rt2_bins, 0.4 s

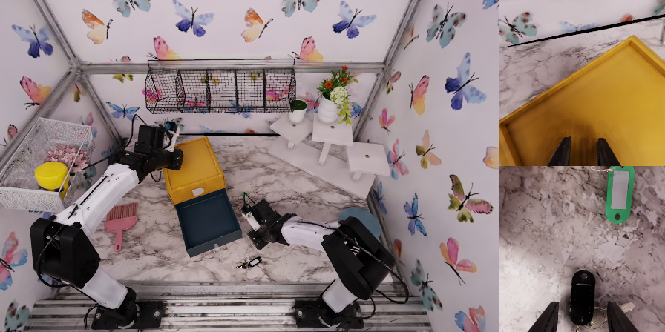R 251 -95 21, 31 27 -91, 65 -76 0, 41. L 451 186 237, 70 -18 -69, -25 -97 -1, 21. Camera -117 -62 893, 62 0 -78, 0 -100 0

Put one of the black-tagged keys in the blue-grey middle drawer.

0 128 128 125 128 129 129 157 128 128 128 128 128 128 196
